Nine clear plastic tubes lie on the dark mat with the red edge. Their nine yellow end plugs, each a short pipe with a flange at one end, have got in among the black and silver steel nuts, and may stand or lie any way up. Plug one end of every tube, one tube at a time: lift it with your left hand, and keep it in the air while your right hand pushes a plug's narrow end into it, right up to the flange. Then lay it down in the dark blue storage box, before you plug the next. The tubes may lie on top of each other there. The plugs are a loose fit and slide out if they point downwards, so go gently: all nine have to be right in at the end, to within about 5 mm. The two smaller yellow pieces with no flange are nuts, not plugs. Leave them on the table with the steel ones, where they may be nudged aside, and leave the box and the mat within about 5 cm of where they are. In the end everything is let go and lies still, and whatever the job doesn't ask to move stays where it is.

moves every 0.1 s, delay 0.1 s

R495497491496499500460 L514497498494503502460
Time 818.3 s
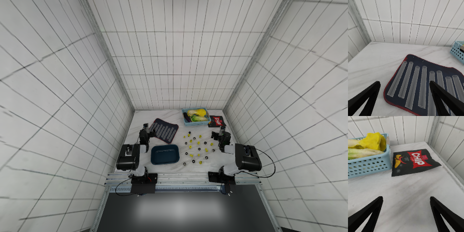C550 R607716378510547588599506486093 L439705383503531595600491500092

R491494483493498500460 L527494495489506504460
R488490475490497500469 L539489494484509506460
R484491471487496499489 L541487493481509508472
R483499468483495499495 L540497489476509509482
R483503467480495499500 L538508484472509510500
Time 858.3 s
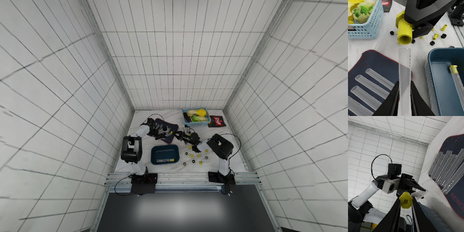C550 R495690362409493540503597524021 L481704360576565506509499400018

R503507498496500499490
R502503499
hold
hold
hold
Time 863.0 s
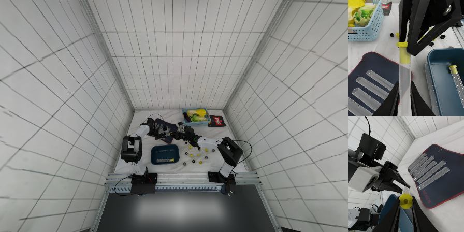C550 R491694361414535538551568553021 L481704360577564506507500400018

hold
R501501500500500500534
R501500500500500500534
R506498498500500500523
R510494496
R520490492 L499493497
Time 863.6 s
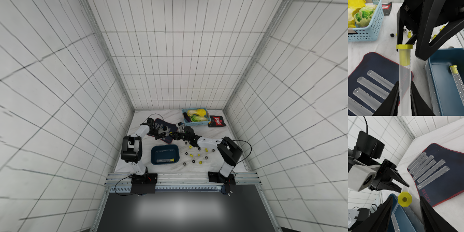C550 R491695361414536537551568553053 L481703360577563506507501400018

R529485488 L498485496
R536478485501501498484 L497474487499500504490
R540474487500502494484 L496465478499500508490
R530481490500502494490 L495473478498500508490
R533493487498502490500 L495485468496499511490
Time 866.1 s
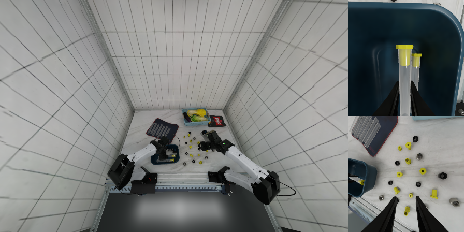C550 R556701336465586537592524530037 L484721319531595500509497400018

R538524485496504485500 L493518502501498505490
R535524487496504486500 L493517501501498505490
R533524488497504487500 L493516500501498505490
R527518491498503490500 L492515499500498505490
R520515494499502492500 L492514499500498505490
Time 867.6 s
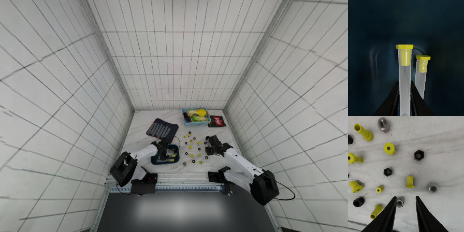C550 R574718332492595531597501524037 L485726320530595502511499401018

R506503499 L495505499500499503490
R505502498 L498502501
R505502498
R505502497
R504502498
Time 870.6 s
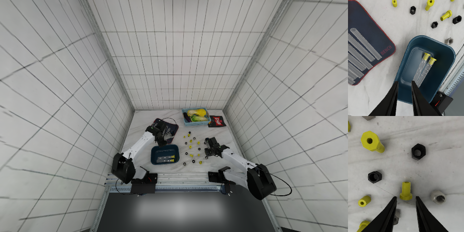C550 R575728333494595531598499521037 L479696339524597510547498412024

R498506505 L498504546503482500500
R499503504 L498506547504481500500
R499502502 L499506546504482500500
R499502501 L499509547505481500500
R499502501 L499511548505481500500
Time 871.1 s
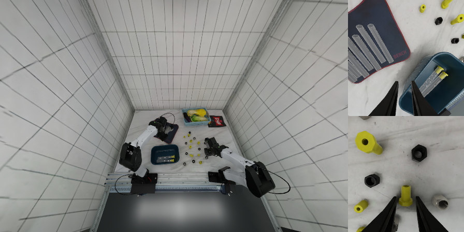C550 R575730335494594532598499521037 L479701354520597514565497424024

R499502500 L499511546505481500500
L499515546505481500500
L499515543505481500500
R500502499 L499514540505483500500
R500502499 L498509533505486499500
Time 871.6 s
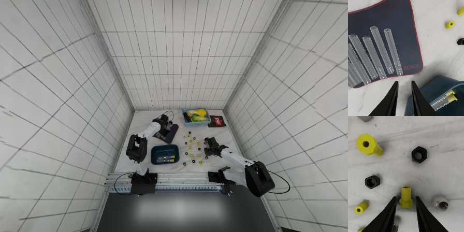C550 R575730335494594533598499521037 L479710368515597518580498440024

R500502498 L498507528505488499500
R500502498 L499506524505490500500
R501502497 L499506522505492500500
R501502497 L499506520504493500500
R501502497 L499504517504494500500
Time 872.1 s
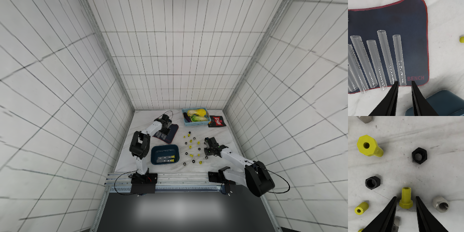C550 R575730335494594533598499521037 L479715374514597520586499450024

R501502497 L499503517504494500500
R501502497 L499503516504495501500
R501502497 L499504516504495501500
R501502497 L499503515503495501500
R501502497 L499500513503497500500
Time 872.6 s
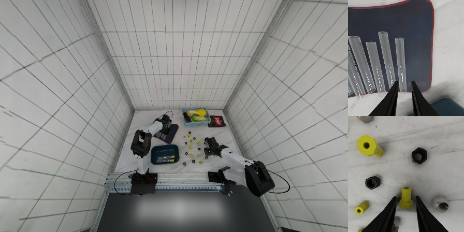C550 R575730335494594533598499521037 L480718376513597521589499454024

R500502497 L499497512503498500500
R501502497 L499496511504498500500
R501502497 L498496510504498501500
R501502497 L498497509503499501500
R501502497 L498497508503499501500
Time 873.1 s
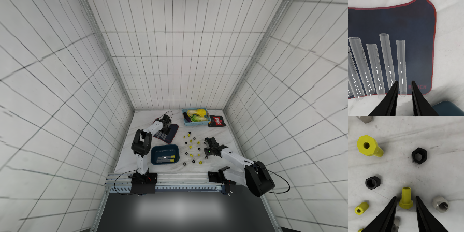C550 R575730335494594533598499521037 L480719378512597522590499456024

R501502497 L499497508
R501502497 L498498506
R501502497 L498499504
R500502497 L498501501
R501502497
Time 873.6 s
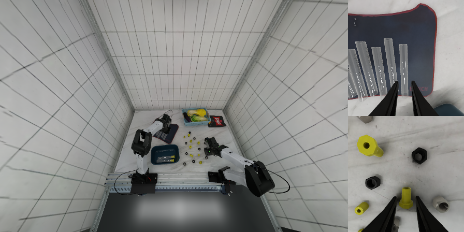C550 R575730335494594533598499521037 L480718380512596525590500457024

R501502497
R501502497
R501502497
R501502497 L501509502499500500500
R501502497 L500516504
R501502497 L500516504498499500500
R501502497 L501515503
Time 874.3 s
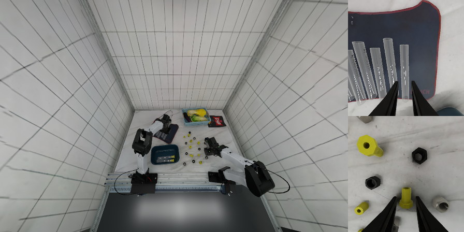C550 R575730335494594533598499521037 L479721380511596524590501457024

R501502497 L502512503
R501502497 L503511503499499500500
R501502497 L502511502
R501502497 L502509501
R501502497 L502507502
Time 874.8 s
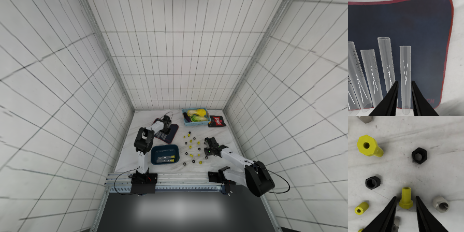C550 R575730335494594533598499521037 L479726381510597522591500458024

R501502497 L503506502
R501502497 L502507502
R501502497 L502507501
R501502497 L501505500
R501502497 L501503499
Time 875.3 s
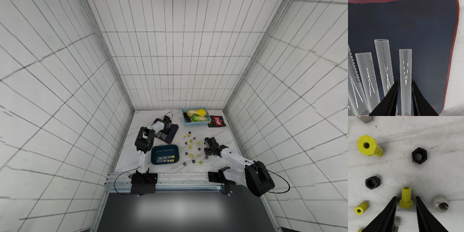C550 R575730335494594533598499521037 L480728383510597523591500458024

R501502497 L501502498
R501502497 L501502498
R501502497 L501502498
R501502497 L501502497
R501502497 L501502498
R501502497 L500502498
R501502497 L500502498
R501502497 L500501498
R501502497 L500501498
R501502497 L499501498
R501502497 L499501498
R501502497 L500501498
R501502497 L500501498
R501502497
R501502497
R501502497
R501502497
R501502497
R501502497498501500470 L500500500499500500483
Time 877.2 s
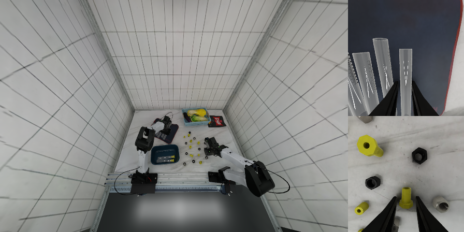C550 R575730335494594533598499521037 L480729382510597522591500458024

R501502498498501500470 L500500500499500500483
R502502497498501499486 L500500500499500500489
R502502497498501499488 L500500500499500500490
R498490498498501499488 L500490500499500500490
R495479500498501499488 L500480500
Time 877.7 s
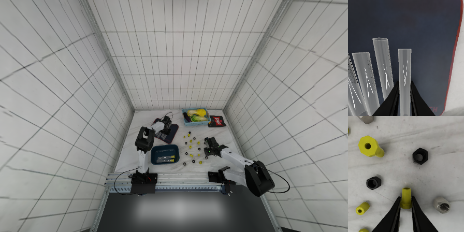C550 R575730335493594533598500521021 L480729382510597522591500458018

R488469504503496497490 L501467501
R480462510508492496490 L501457502
R475461513513487495490 L501459502503504497490
R474461515515486494490 L500463500505508495490
R474462517517484493490 L501465497507513493490
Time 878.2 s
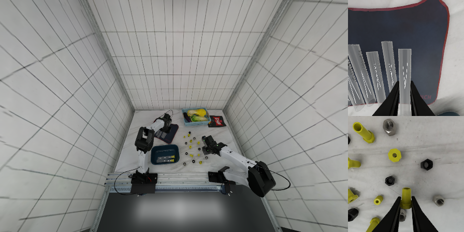C550 R568722336494593535595494532021 L480722382510598520591500458018

R472462519518483493490 L501467497508516490490
R471462520519482493490 L501470495509518489490
R469462522520482493490 L503473495509520488490
R466463524520482493490 L505474495510521488490
R464463525520482493490 L506473495511521487490
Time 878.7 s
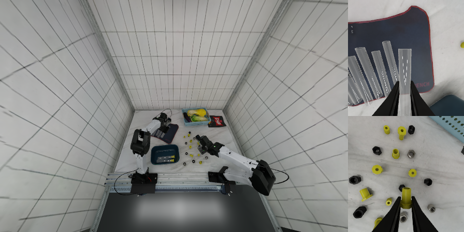C550 R558713340493587549583478552021 L478716380521595521582494443018

R463462525521481494490 L506473493512521487490
R462461525521481495490 L506473492512521487490
R461461524522480495490 L507474491512521487490
R459461525522480495490 L507476491512522486490
R457461524522480496490 L507478489512522486490
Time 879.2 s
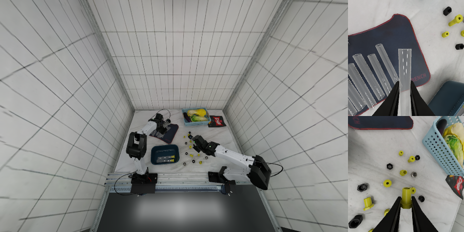C550 R545706346487578561563459566021 L478712376537591521568490427018

R456461524521480496490 L507478488513522486490
R455460523521480497490 L507478487513522486490
R454459523522479497490 L508478487513522486490
R453460522522479497490 L508479488513522485490
R452460521522479497490 L508480486513522485490
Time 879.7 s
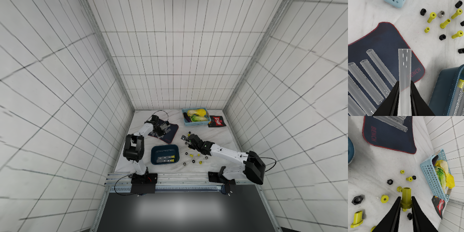C550 R532700352477568569539441571021 L478710370551584518549488413018

R450460521522479497490 L508481485513522485490
R450460520522478498490 L508480484513522485490
R449461519521478498490 L508480482512522485490
R449463516520478499490 L508481481511521485490
R458466512516483502490 L508483484509516488490
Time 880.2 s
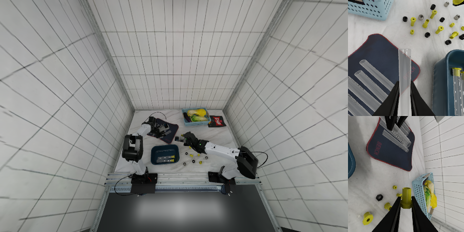C550 R518696358466559574513426566021 L478709366565575512527492404018

R461469509515484502490 L508485485508513489490
R464471508514485503490 L508486486506511490490
R464472508514486503490 L507486486506510491490
R467473506512487504490 L506486488505508491490
R473472504510491505490 L505487490504506492490
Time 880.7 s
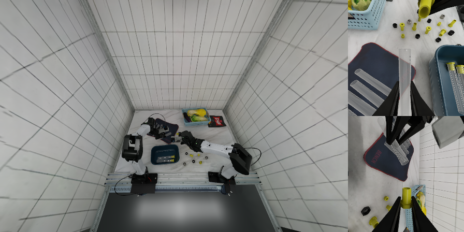C550 R509695362457553573498418558021 L479708362571570507513496401018

R475473503509492506490 L504487492503504493490
R477475503509493506490 L504486494503503494490
R477479502508492506490 L504487495503502494490
R477481502508492505490 L504487495502502494490
R478481502508492505490 L504487495502502494490
